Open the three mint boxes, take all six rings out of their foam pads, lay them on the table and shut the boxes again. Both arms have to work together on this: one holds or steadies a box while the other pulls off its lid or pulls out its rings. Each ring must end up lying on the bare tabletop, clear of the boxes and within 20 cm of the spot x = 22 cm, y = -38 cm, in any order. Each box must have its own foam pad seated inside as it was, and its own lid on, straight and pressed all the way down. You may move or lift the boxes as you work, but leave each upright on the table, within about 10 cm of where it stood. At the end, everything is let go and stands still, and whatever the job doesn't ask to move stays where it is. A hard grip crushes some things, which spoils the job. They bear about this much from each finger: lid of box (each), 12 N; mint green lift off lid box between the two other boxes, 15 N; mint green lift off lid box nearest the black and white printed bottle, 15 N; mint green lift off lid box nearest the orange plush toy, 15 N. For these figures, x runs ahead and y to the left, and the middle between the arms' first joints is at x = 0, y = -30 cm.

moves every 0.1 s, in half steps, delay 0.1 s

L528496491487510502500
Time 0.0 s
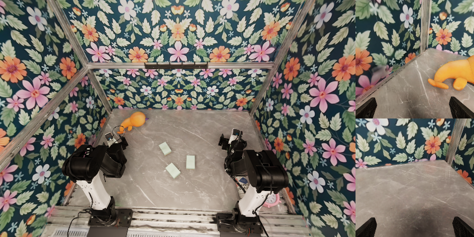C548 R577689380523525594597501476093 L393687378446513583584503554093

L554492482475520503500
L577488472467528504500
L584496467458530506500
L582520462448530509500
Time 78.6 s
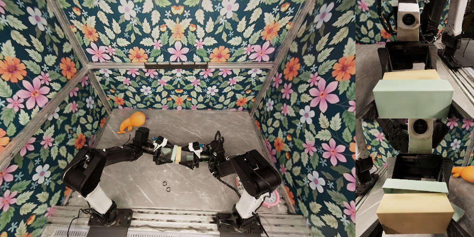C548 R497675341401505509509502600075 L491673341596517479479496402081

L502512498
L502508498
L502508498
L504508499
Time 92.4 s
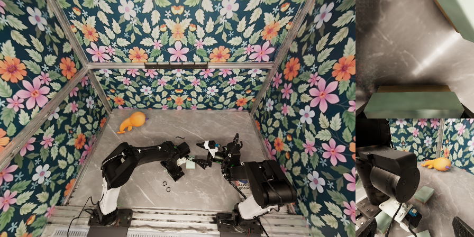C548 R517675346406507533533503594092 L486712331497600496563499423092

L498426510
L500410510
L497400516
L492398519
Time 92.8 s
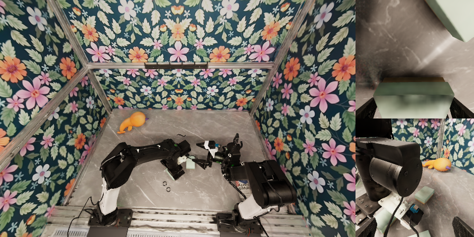C548 R517675346406507532533503594092 L486706332497600496564499423092

L480416543505500497500
L469434566505506497500
L461448580505510495500
L463456589505514493500
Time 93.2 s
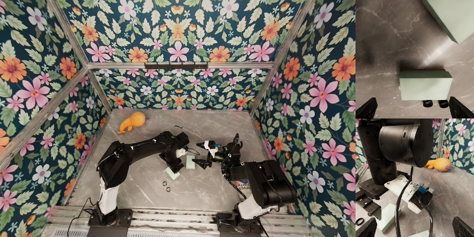C548 R517675346406507532533503594092 L484698341499600497565499424092

L467466587505516495500
L470476586505518495500
L470480586503520494500
L468480582503520494500
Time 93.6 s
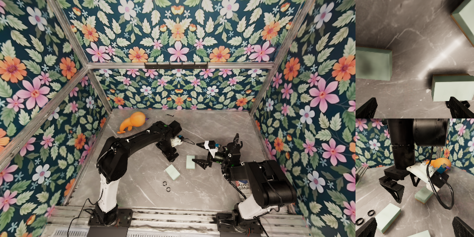C548 R517675346406507532533503594092 L479696353502600500561499421092

L474478576503518494500
L481478558503516494500
L488490543501514496500
L490498531501512496500
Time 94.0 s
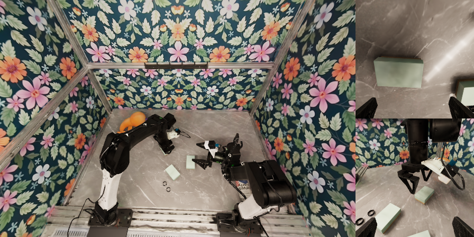C548 R517675346406507532533503594092 L475696366503600503556500417092

L493504527499510496500
L493502525501508494500
L500494522501506492500
L505492517503504493500
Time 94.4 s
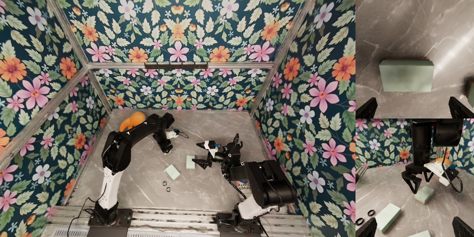C548 R517675346406507532533503594092 L472699369502600501553500415092

L508496514503502493500
L508502512501502492500
L507508507501502494500
L503512505
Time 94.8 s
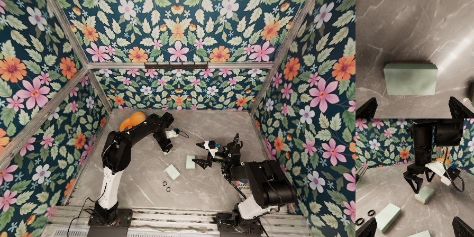C548 R517675346406507532533503594092 L473699370503600503553501415092

L501508504
L503500505
L503496505
L503494505
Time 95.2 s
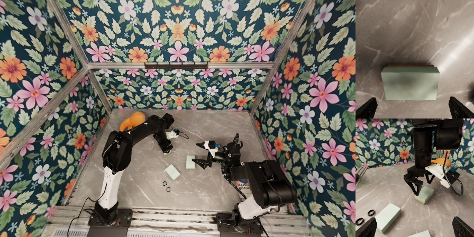C548 R517675346406507532533503594092 L473701370503600503553501415092

L502494502
L502494502
L502494502
L502494502
L502494502
L502494502
L502494502
L502494502
L500494502
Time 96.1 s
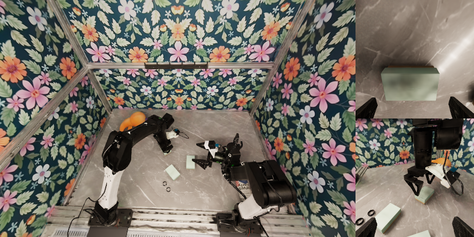C548 R517675346406507532533503594092 L473701370504600503552500415092

L502494502
L500494502
L500494502
L500494502
L500494502
L500494502
L500494502
L500494502
L502494502
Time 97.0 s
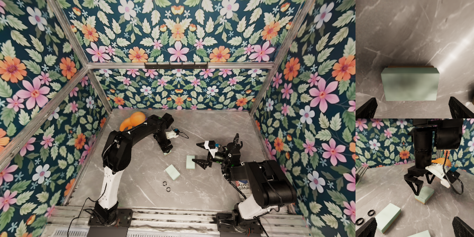C548 R517675346406507532533503594092 L473701370505600502552499415092

L502494502
L502494500
L502494502
L499500506
L499508508
L498514510
L500520510
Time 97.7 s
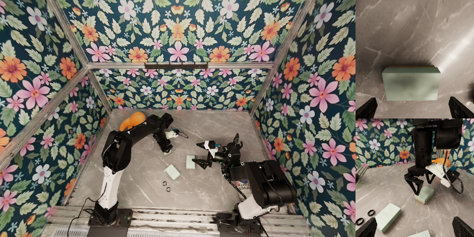C548 R517675346406507532533503594092 L473702371505600502552499415092

L501526506
L501528504
L500522502
L500520502
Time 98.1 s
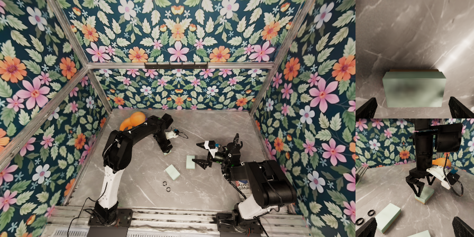C548 R517675346406507532533503594092 L473704371505600502552499415092

L500520500
L500520500
L502522498
L503522496
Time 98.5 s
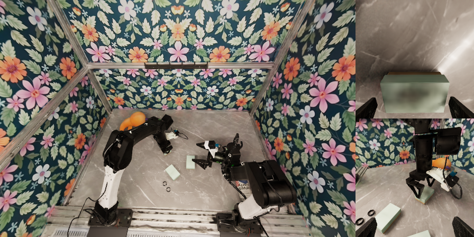C548 R517675346406507532533503594092 L473706371506600503552499415092

L503520496
L503516496
L504510499
L503510496
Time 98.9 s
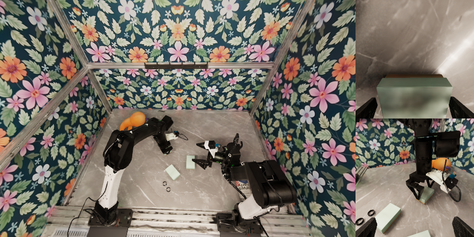C548 R517675346406507532533503594092 L473708371506600503552499415092

L503510496
L503510494
L503508496
L503508496
L503508496
L503508496
L503508496
L503506496
